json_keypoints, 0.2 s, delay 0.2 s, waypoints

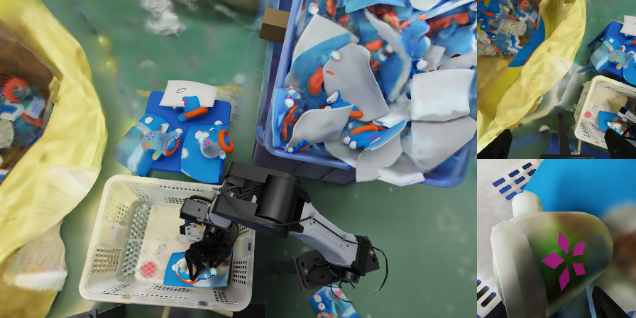R 62 -9 437, -65 39 -66, 18 -76 -62, 73. L 274 380 877, 44 0 -90, 3 -100 1, 95. Camera 53 -8 1300, 34 -19 -92, -24 -96 11
{"right": {"points": [139.7, -55.5, 515.5, 53.8, 26.1, 465.5, 70.2, -44.4, 407.9]}, "left": {"points": [220.6, 379.9, 984.3, 275.5, 323.1, 877.3, 272.5, 437.7, 876.3]}}

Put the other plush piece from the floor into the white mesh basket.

{"right": {"points": [143.1, -54.6, 514.0, 56.2, 32.8, 468.0, 76.1, -49.0, 400.9]}, "left": {"points": [220.7, 379.9, 984.3, 275.6, 323.1, 877.4, 272.6, 437.7, 876.4]}}
